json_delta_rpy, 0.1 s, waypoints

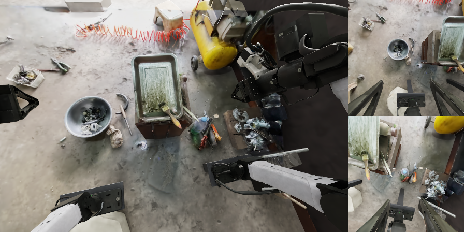R 266 -279 241, 29 6 -96, 22 -97 0, 58. L 273 327 318, 48 -2 -88, -3 -100 1, 92. Camera 98 27 598, 32 -16 -94, -19 -98 10

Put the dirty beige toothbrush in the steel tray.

{"right": {"position": {"x": -3.7, "y": 24.7, "z": -21.9}, "rotation": {"roll": -1.2, "pitch": 1.3, "yaw": 4.9}, "grip": 0.48}}
